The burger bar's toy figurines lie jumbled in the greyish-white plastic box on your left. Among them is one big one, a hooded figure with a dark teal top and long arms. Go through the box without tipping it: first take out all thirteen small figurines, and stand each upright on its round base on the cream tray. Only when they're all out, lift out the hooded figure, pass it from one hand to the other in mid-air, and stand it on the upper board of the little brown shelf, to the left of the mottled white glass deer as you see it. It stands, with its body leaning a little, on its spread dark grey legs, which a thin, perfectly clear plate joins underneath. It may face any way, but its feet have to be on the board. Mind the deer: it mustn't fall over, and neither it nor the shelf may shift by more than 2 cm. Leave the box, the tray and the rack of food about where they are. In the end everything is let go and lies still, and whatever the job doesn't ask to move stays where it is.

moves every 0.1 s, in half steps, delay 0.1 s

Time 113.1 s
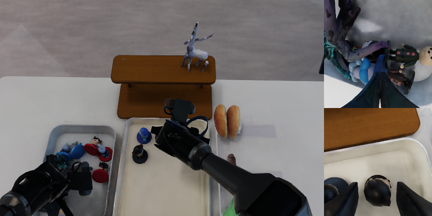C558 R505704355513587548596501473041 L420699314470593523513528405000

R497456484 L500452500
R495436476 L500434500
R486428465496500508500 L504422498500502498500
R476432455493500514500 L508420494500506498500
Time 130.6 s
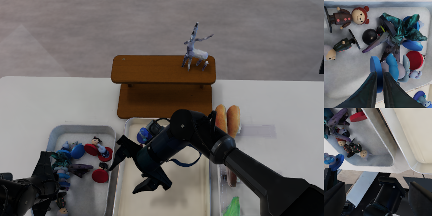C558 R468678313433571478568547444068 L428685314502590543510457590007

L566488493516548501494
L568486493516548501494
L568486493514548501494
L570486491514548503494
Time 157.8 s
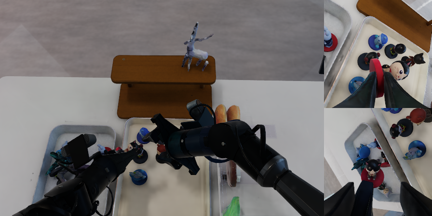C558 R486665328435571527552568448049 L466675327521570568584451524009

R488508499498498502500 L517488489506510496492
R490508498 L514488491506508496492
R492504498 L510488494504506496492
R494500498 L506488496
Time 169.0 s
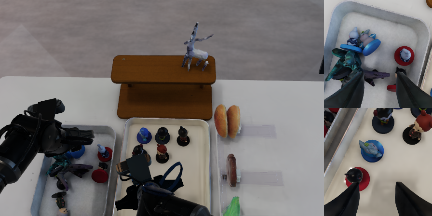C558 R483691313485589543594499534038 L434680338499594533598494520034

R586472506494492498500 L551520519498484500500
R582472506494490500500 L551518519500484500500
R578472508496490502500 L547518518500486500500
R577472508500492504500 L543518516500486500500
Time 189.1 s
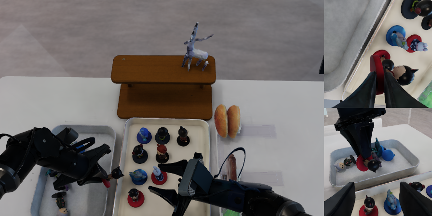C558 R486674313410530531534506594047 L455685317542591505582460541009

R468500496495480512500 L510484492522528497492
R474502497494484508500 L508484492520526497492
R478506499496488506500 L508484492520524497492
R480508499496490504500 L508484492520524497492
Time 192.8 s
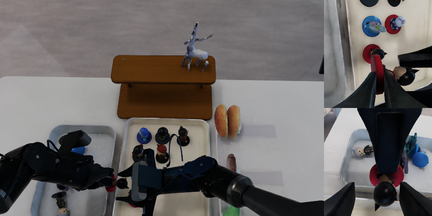C558 R465682310414550508502488599047 L459681313549586512587452490009

R497506512
R501504512504504498500
R503502512504504498460
R504502510504504498460
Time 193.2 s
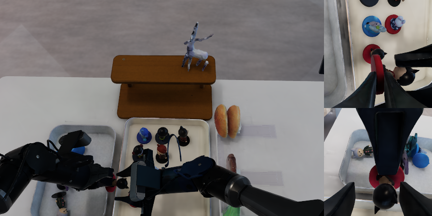C558 R465683311414550508502488599040 L459681313549586512587452490009

R502502510502504498467
R502502506502502498476 L500498506
R504502506502502498476 L500498506
R502502506502502498476 L500498506
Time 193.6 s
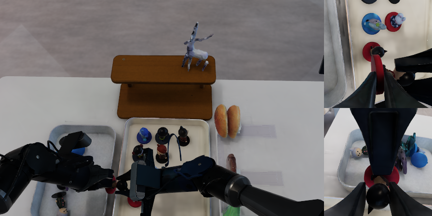C558 R465683311414550509503487599024 L459681313549586511587452490009

R502502506 L500498506500498502514
R502502504 L500498504500498500514
L500498504500500500510
hold
hold
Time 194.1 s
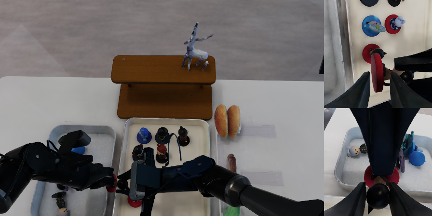C558 R465683312415551510504486599024 L459681313549586512587452491021

hold
hold
L500504498
L500504498
hold
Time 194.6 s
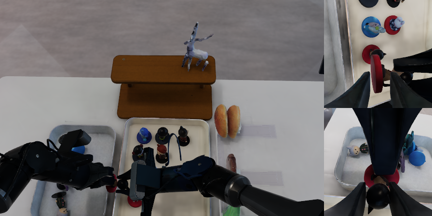C558 R465683312415551510503486599024 L459681314549586512587452491021

R502502500 L496496496
L494488496
R504508500502500500490 L486476495
R506510500 L480468493
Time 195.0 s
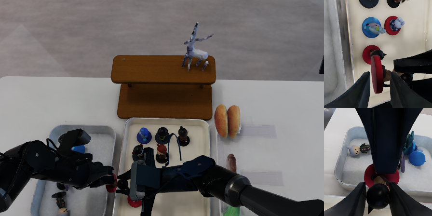C558 R465683312415551510503486599024 L459680314549586512587452491021

R512514501514502495490 L474466491504504504500
R514514501524502491490 L472470491506506508500
R516512503535502486490 L470484491511514511493
R516506503541502484490 L468494494513518515493
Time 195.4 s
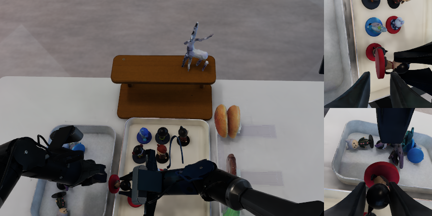C558 R467685312416553514502478597024 L455676314548587513588454488020

R516504501543500482490 L468504494513522517500
R516504501543500480490 L468508496515524517500
R518506501541498478490 L468510496515524517500
R518506501541496476490 L470514495515524519500
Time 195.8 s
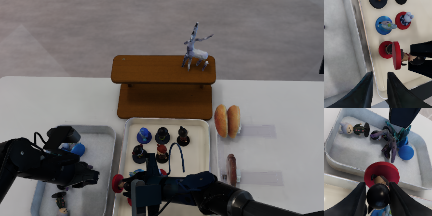C558 R469686312422557526497455589024 L450676313542590514589463474015

R518506501539496472490 L470516493511524519500
R520506501539496470490 L468518496511526519500
R520506501536496468490 L468516498513526519500
R522508499534494468490 L468518498513526519500
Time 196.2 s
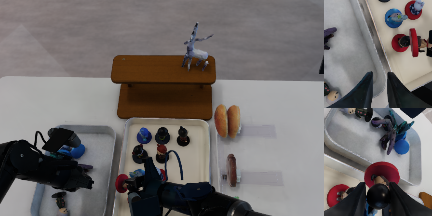C558 R471687312430561536485437577024 L446678313535593514587473459015

R522508499532492466490 L468518498511524519500
R522508499530492464490 L468518500511524519500
R522508499530490462490 L466516500511526519500
R522508499528488461490 L466516500511526519500
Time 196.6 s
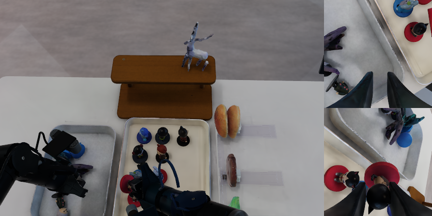C558 R474689312440566544468429563024 L441681312527595514582484445015

R520504501524488461490 L466516500509526520500
R518500501522488461490 L468518500507526520500
R518502501520488461490 L468518500507526520500
R518504499518486459490 L468520500507526520500
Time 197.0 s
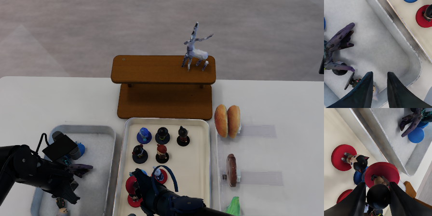C558 R477690312451572550448430549024 L437683313520597515574495432015

R518508499514484457490 L468520500505526518500
R518512497510484455490 L468520500503526518500
R520514497506484454490 L468520500501528518500
R522514497504482454490 L468522498501528520500
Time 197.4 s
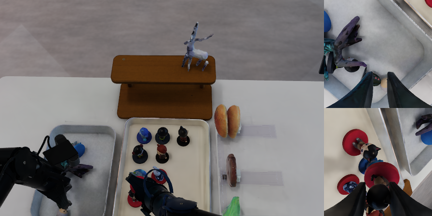C558 R479690312464577552429441538024 L432685313513598515562504422015

R522514495500480454490 L468522498501528520500
R522514493496480454490 L468522498501528518500
R522514493492478456490 L468522500499528518500
R522516493490476456490 L468522498499528518500
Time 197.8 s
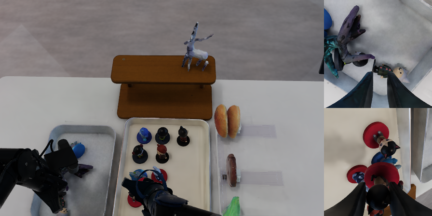C558 R482691312478584549413460529024 L428688313505599514548510413015

R522516493486474459490 L470520497499526516500
R524514495482474459490 L474518497499522516500
R526514495478474463490 L480516497499516512500
R528514497476474463490 L486512497498512508500
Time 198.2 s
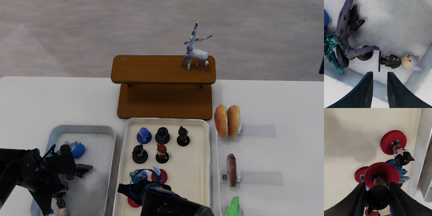C558 R484693311489591540403481516024 L423690313499599513534513407015

R524520495479480473490 L492510498498506504500
R518526495483486481490 L494508498
R514526497487490487490 L496508498
R512524499489492489490 L496506498
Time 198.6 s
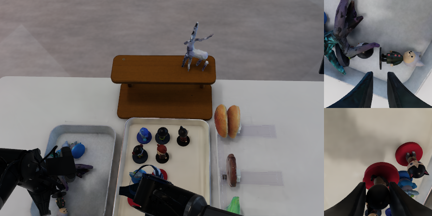C558 R486695311498595530400496506024 L422691313497599512530513405015

R510522500492496492490 L496506498
R510522500494498494490 L498504498
R508520500 L498504498
R508516500
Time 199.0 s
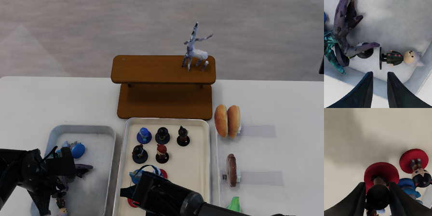C558 R487698311500596527400499503024 L422691313497599512530513405015

R506512500
R508510500
R508510500
R508510500
R508510498
R506508498
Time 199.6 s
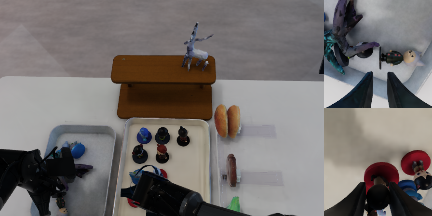C558 R487699311501596526400500503024 L422691313497599512530513405015

R504506498
hold
hold
hold
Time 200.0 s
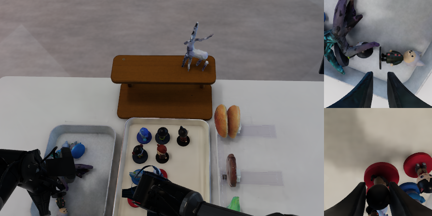C558 R488699310501597526400500503024 L422691313497599512530513405015

hold
R502516502498500500490 L498518500502500500504
R504530504494500500490 L494538502502502502500
R502538504 L492556504
R498536504 L490564506504504502500
R496524502 L492556508
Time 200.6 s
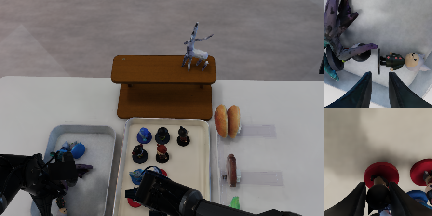C558 R489704310503597523400502504024 L421698313496599513530513405018

R494514502 L497546510
R494506502 L498530510
R496502502 L500520508
L500508504
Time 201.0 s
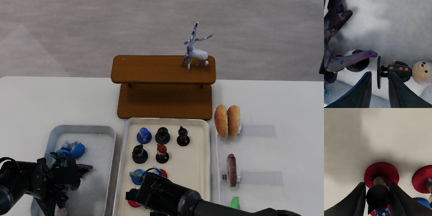C558 R489707310502597522400502503024 L420706314496599514529514405018

R496498502
R496498502500500502516 L500500500500500500482
R496498502500500502516 L500500500500500500482
R496498504500500502513 L500500500500502500495
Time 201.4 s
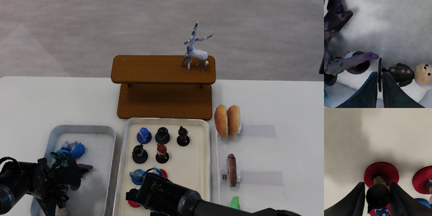C558 R489707310502598522400502503031 L420706314496599514529515405004

R496498502
R496498502
hold
hold
R498488498 L500492500
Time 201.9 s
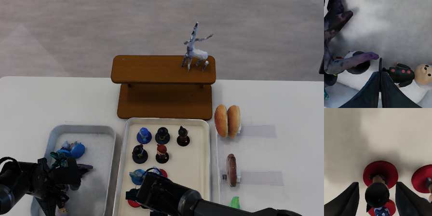C558 R489707311502598522400501503039 L420706314496599514529515405002

R500476496 L500482500
R502454492500500500500 L500464498
R501432488 L500446502
R503426490500504510500 L502428502502496500499
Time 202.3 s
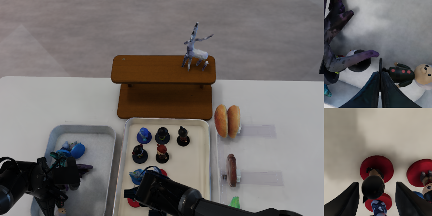C558 R488703311500597523400499503039 L420704314496599514528515405002

R502432494501506518500 L502420502
R496448502503510530512 L514428507504488494499
R495464510504514536512 L525438513503482488499
R491472518504516542506 L539454522505472482499
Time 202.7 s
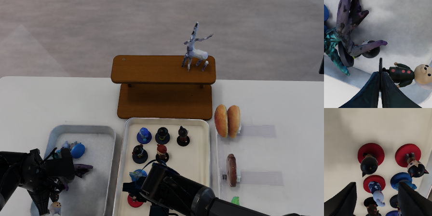C558 R487693311490597524401488506047 L420694315496599516530516406002

R489472521504518544500 L552466529505466476499
R487470521506518546500 L558474533505464474499
R487468521506520546500 L560478533503462472499
R485468523508520548500 L560480533501462472499
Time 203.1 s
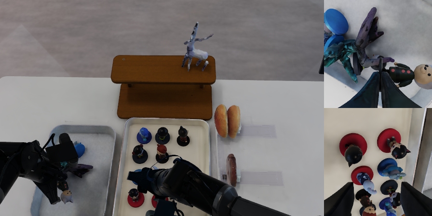C558 R485690315470591529407465514050 L426689320504598519547515413002

R487466523508522548500 L560480533501462472499
R487464523508522546500 L560480533499462472499
R487462525508522546500 L560480535499462472499
R487462525510522546500 L562480537499462472499
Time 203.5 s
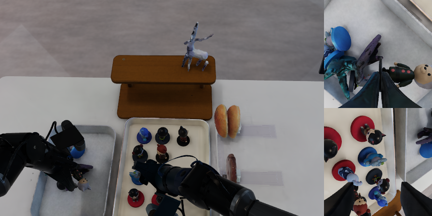C558 R483685318453580537421443522050 L434687325513597520565507424002

R487462527512522545500 L562478539499462470499
R487460527512524545500 L560476539499462470499
R487458527512524547500 L560476541499462470499
R487456529512524547500 L560476541499462470499
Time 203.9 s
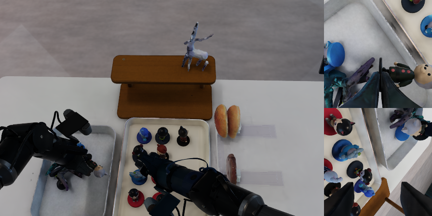C558 R481681323441565548439425526050 L442686330522595521579496439002

R489456529514524545500 L562476541497462470499
R491460526514522541500 L558476539497464472499
R493470522512518533500 L554476535497468474499
R493480516509514526500 L546478530497474478499
